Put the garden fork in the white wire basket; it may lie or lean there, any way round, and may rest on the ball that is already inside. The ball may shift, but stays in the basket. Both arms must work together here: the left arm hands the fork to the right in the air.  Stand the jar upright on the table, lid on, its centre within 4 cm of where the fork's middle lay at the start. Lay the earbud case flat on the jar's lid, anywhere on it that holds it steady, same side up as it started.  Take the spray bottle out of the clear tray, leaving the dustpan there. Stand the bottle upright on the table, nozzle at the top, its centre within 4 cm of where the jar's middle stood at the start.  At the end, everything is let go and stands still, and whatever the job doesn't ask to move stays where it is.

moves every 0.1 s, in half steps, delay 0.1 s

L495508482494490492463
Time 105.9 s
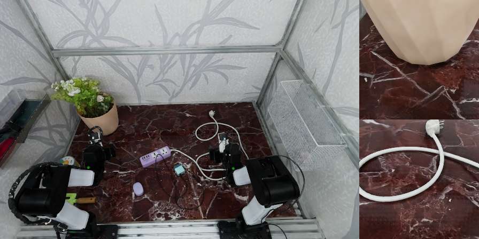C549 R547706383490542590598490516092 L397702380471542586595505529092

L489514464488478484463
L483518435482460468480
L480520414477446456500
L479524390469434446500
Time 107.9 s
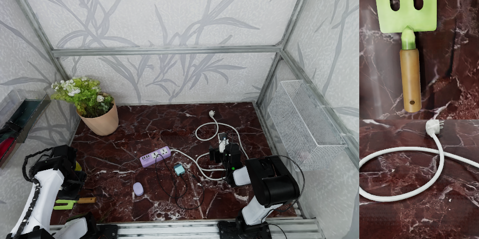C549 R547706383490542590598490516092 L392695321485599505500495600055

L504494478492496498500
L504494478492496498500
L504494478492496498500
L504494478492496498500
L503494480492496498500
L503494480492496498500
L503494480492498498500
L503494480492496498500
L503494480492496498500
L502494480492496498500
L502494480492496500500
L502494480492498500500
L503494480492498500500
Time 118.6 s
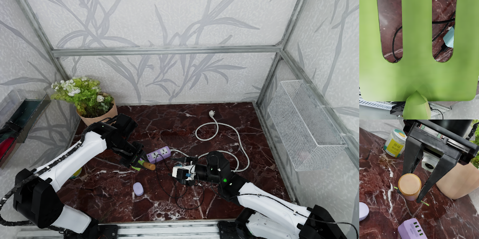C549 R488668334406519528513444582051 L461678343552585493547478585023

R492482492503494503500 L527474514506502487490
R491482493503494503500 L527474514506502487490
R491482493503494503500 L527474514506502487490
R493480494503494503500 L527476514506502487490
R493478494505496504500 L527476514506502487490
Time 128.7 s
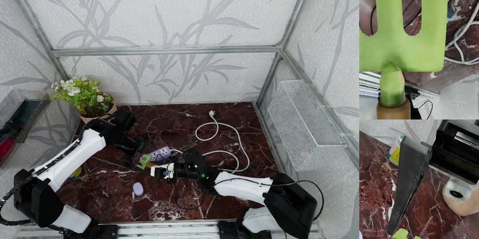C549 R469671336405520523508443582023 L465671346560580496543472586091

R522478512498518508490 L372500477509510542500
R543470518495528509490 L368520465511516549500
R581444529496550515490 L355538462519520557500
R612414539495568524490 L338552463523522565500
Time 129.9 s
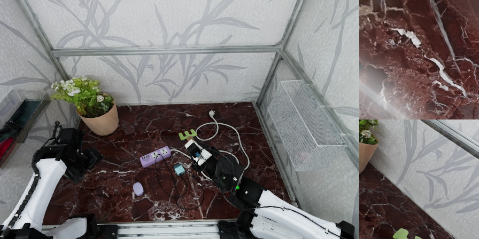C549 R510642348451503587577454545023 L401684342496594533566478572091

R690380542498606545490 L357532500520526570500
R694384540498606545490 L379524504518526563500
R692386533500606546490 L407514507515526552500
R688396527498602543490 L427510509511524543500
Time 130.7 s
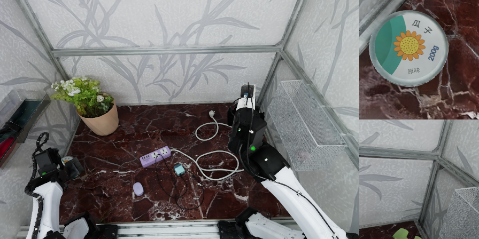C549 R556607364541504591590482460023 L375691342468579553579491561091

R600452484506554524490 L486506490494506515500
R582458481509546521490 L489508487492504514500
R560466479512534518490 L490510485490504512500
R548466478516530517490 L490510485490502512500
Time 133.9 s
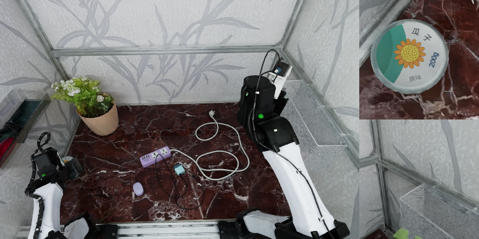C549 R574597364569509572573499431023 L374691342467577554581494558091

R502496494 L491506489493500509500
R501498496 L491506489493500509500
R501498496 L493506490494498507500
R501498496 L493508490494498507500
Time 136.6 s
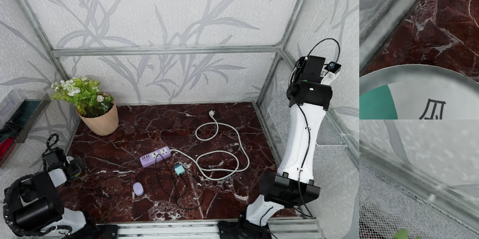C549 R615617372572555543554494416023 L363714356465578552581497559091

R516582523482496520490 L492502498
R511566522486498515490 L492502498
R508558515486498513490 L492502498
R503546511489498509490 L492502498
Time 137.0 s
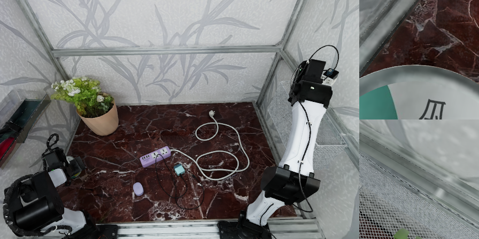C549 R618625374567562539555494417023 L363714356465577552581497559091

R502538509492498508490 L492502498
R500534508492498506490 L492502498
R500530508492498506490 L494502498
R500528508494498507490 L496498499
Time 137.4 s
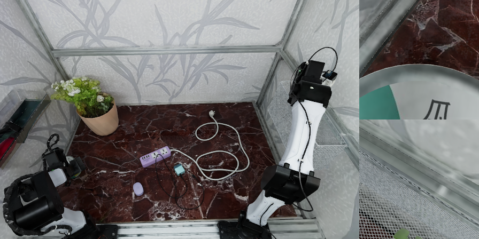C549 R618627374567564538555493417023 L362714356464578552581498559091

R500526508494498507490
R500526508494498507490
R500526508494498507490
R500526508495498505490
R500526508493498504490
R502524509493498504490
R502522509495498505490
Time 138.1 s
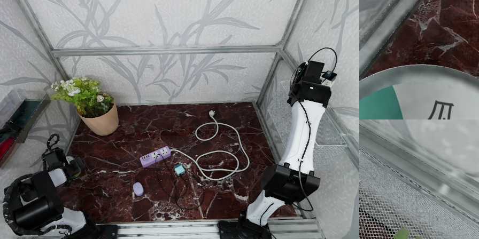C549 R618628374566564538555493417023 L362714355464578551581498559091

R500520506495498505490
R501518504495498503490
R501516504
R501516504495498503490
R501516504495498503490
R501516504
R501516504495498503490
R501516504
R501516504
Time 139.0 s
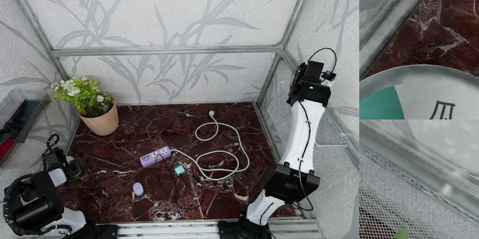C549 R618628374566565538555493417023 L362714355464578551581499559091

R501516504
R501514502
R501512502
R501512502
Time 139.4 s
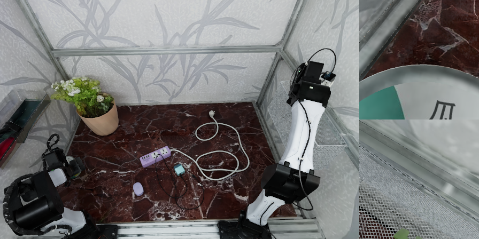C549 R618629375565566538555493417023 L362714355464578551581499559091

R499510504
R499510502
R499510502
R499510502
R499510502
R499510502496498501533 L500502500501500498460
R499510504496498501533 L500502500501500498460
R499510502498500501527 L500502500500500500460
R499510502 L502502501500502500460
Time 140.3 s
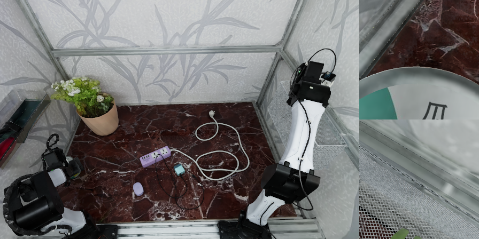C549 R618629375565566538555493417054 L362714355464578551580498559079

R499510502 L502502501500502500460
R499510502
R499510502
R501508502
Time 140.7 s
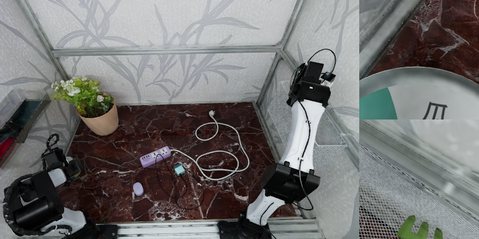C549 R618630375565566537555493417054 L362714355464578551581499559079

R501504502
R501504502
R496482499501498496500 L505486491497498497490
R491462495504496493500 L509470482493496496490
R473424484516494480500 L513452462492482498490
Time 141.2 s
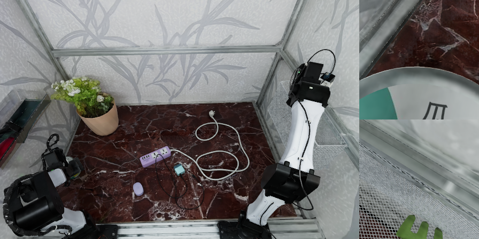C549 R618630375565566538555493417054 L362714354464579550581499559079

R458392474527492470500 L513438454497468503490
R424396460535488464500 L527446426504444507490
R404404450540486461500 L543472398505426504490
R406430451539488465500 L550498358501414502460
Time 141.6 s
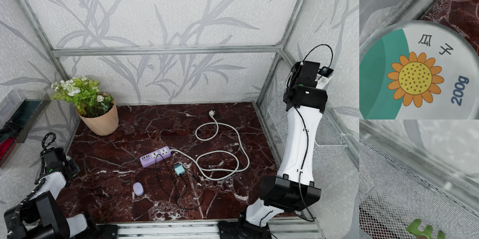C549 R610620371569555548560495420054 L366703349456576547572499569047

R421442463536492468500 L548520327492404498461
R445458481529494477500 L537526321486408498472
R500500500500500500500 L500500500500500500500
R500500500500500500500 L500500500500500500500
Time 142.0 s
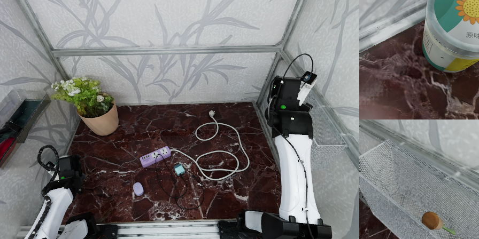C549 R596615366569538561567498425054 L375700333443575535547494588000

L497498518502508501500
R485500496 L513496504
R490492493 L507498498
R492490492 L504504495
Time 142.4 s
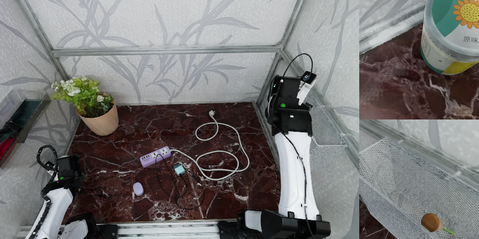C549 R597617367570540559566497425054 L374700335444574537549493587000

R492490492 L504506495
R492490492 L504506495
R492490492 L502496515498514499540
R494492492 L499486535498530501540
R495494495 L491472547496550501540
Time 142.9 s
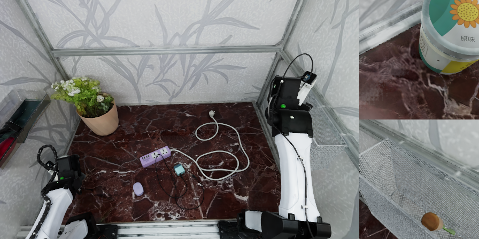C549 R597616366570539560566498425054 L374700335445574538551494586026

R497496497 L483460555493562502540
R497496497 L488466542490562499540
R495496496 L500480529487560496526
R497496497 L505490518487548496510
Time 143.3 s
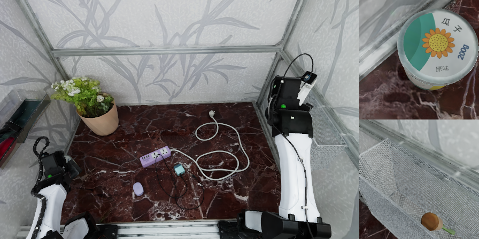C549 R597616366570539560566498425054 L370694340454575547568496573084

R497496497 L503492511490536497500
R497496497 L507498510492524498500
R497496497 L509504507495514496500
R497496497 L512506503495508496500
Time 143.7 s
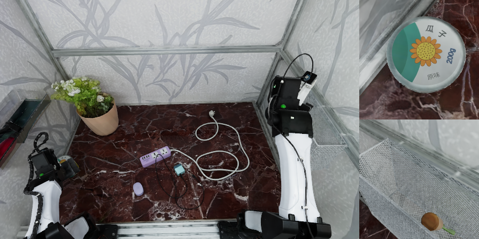C549 R597616366570539560566498425054 L368692342461577551579499562091

R497496497 L508504502497506497500
R497496497 L506504502
L505502504
L506502502
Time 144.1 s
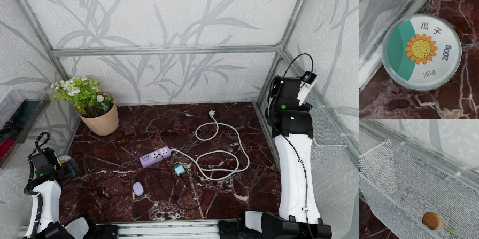C549 R596615366569539561567498425054 L369693342462577551580500560091

L506502502
L504502501
L504502501
L504502501
L504502501
L504502501
L504502501
hold
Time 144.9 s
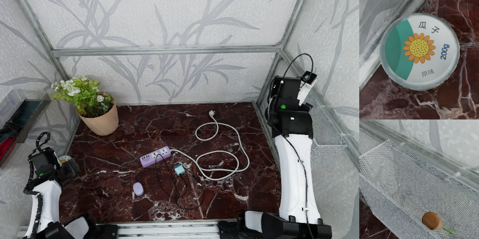C549 R596615366569539561566498425054 L369693342463578551581500559091

hold
hold
L496506507
L487512517502498499500
L481516522
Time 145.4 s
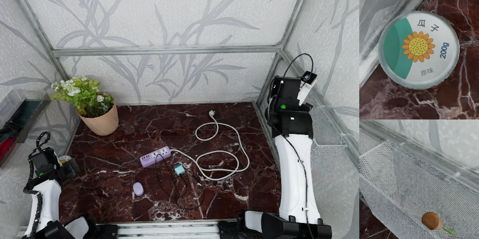C549 R596615366569539561566498425054 L369694342464579550581500559091

L482506520506498502500
L486498513507500504500
L491494510507500504500
L494496507505500504500
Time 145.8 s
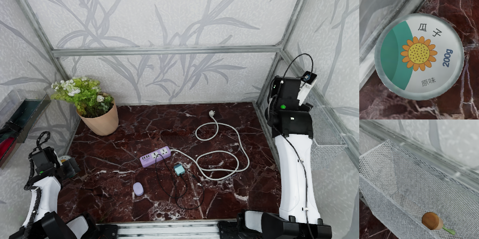C549 R596615366569539561566498425054 L368695344464579550580499559091

L497498503
hold
hold
hold
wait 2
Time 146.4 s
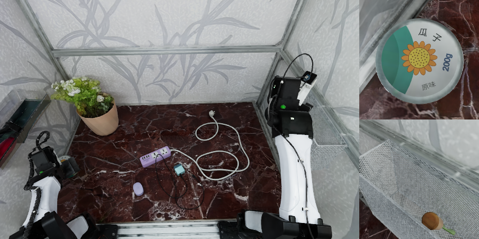C549 R596615366569539561566498425054 L367695344464578551580499559091

hold
L501504498
L490518512502500501500
L480530528504500501500
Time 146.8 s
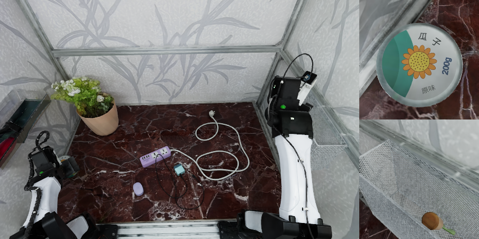C549 R596615366569539561566498425054 L367694345463577552581499559091

L470552541
L466564549
L463564552
L460556553507500504500
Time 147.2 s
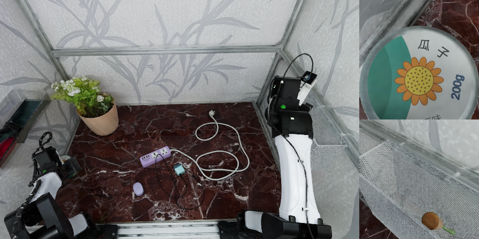C549 R596615366569539561566498425054 L363704350464578551580498559091

L464540548509500507500
L470530541509500507500
L480520528505500504500
L487520517501500502500
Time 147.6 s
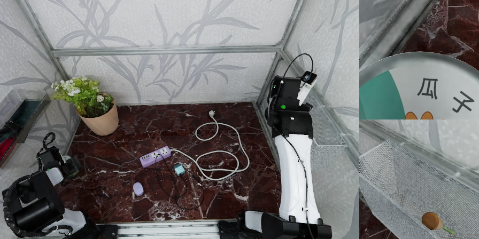C549 R596615366569539561566498425054 L359712356464578552580498559091

L491514510
L494508507
L497506503
L498504501
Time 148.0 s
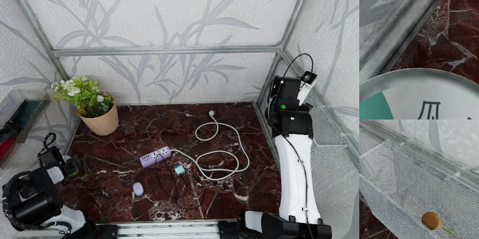C549 R596615366569539561566498425054 L358714357463577552581498559091

L498506501
L498506499
L498506499
L498506499
L498506499
L498506499
L498506499
L498504501
hold
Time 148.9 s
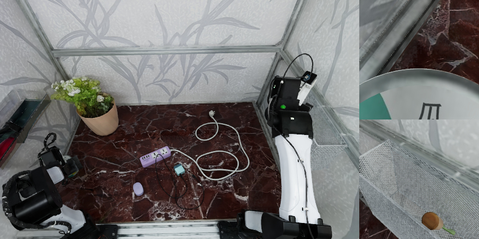C549 R596615366569539561566498425054 L358714357463577552581498559091

hold
L497496503
L497496503
L498496501
L499498502
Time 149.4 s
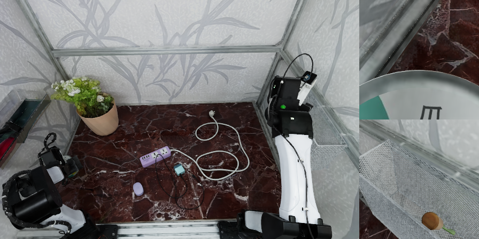C549 R596615366569539561566498425054 L358714357463577552581498559091

hold
hold
L500500500499500498460
L500502500499500498460
L501502498498500499460
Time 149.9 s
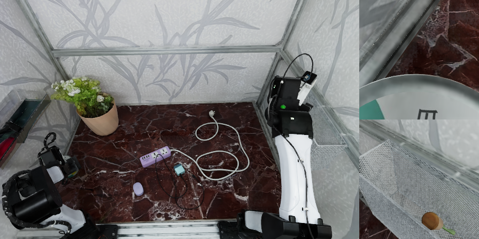C549 R596615366569539561566498425054 L358714358464577552581498559079

L501502498500500500460
L501502498500500500460
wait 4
L506486487494498498490
L510470478491494495490
L520456460492482498490
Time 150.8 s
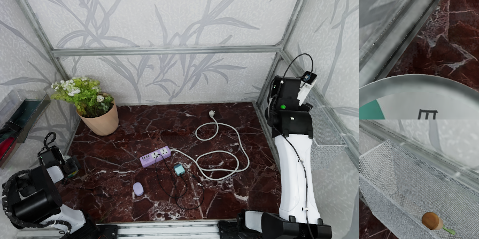C549 R596615366569539561566498425054 L358714357464578551581498559079

L525446449497470503490
L537456421504446509490
L554480395507428510490
L561496357502414507490
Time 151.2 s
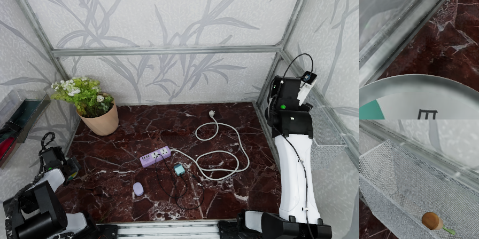C549 R596615366569539561566498425054 L364707350457578545573500569079

L552494336500406506490
L533480337500408508490
L524478339498414508490
L518502353493428504490
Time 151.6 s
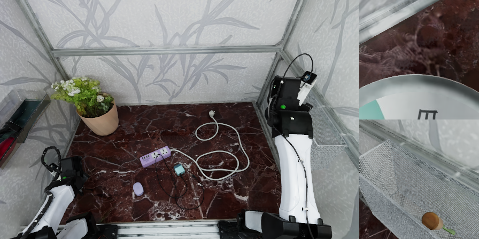C549 R596615366569539561566498425054 L375706332444577530545498589079

L515524371489440501490
L505536414495458505490
L497540451500470506490
L490528476504480509490
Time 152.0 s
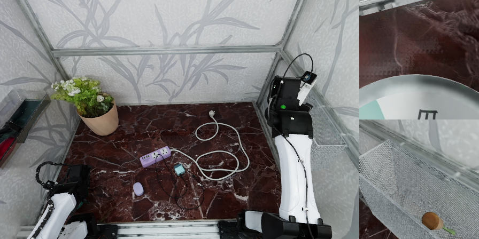C549 R596615366569539561566498425054 L379710318442580514522499597079

L486516492505488512490
L484502498507492512490
L487498494503494511490
L491498489499496510490
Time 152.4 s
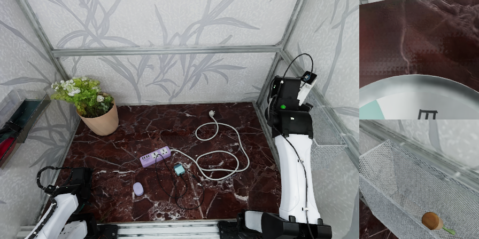C549 R596615366569539561566498425054 L378714317441579513518497598079

L493498488498496508490
L492498485498496508490
L492498485498496508490
L492498485498496508490
L494498486496496507490
L494498486496496507490
L494498486498496508490
L494498486498496508490
L494498486496496507490
L492498485496496507490
L492498485496496507490
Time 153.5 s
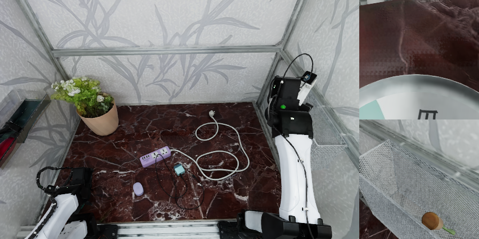C549 R596615366569539561566498425054 L378714317440579514517496598079

L494498486496496507490
L494498486496498507490
L494498486496498507490
L494498486496496507490
L494498486496498507490
L494498486496498507490
L494498486496496507490
L494498486496498507490
L492498485496496507490
L492498485496496507490
L494498486496498507490
L496498491496498505514
L497500495499500504513
L495500495499498504512
L496500491
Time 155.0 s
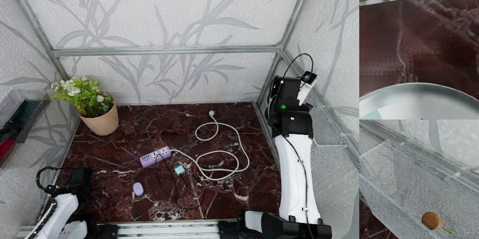C549 R596615366569539561566498425055 L378713318440579515517494598090

L503484480490500491500
L511466470484502481500
L508426473485502473500
L506400477484506469500
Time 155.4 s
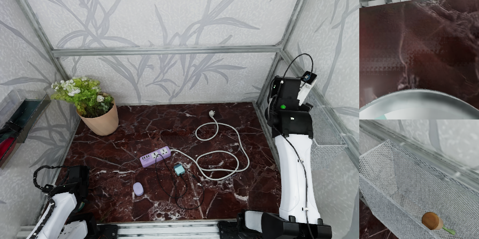C549 R596615366569539561566498425055 L378710318443581513515494599091

L510390478484508469500
L521396477481512470500
L537408485485516494500
L547416494489514516500
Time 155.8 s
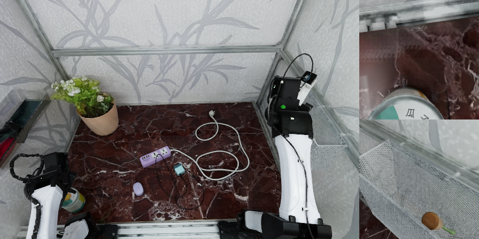C549 R596615366569539561566498425055 L376688321451586517514489598091

L550402514498512537500
L531378523508500552500
L497352534513488558500
L467340536513482558500
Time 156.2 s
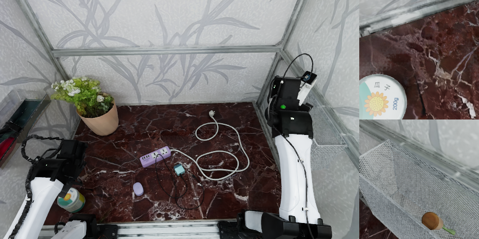C549 R596615366569539561566498425055 L387672329445578529532489594091

L436336534508478554500
L426336533501482550500
L416348524492484543500
L414358518485488539500
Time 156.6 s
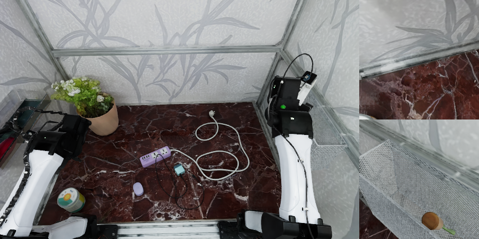C549 R596615366569539561566498425055 L381647342428562529526485595091

L422382511479492531500
L433402508476494527500
L449428504478496521500
L461444499479498517500
